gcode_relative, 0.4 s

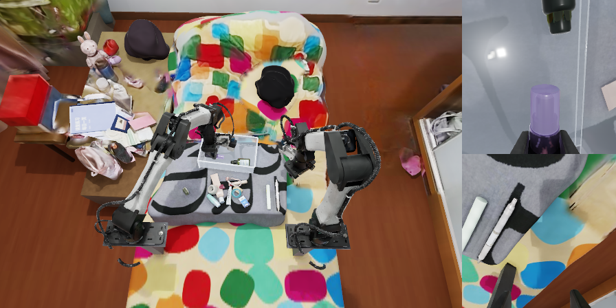R 257 -271 133, -1 0 -100, 57 -82 0, 46. L 383 64 35, -30 -16 -94, -95 16 28, 23. Camera -188 -24 1132, 47 1 -88, 1 -100 -1

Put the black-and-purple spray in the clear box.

T1 G91 G1 X0.0 Y0.0 Z0.0 A0.0 B0.0 C0.0 S46.4
T2 G91 G1 X-0.1 Y1.1 Z-1.1 A-0.1 B0.1 C0.0 S0.0
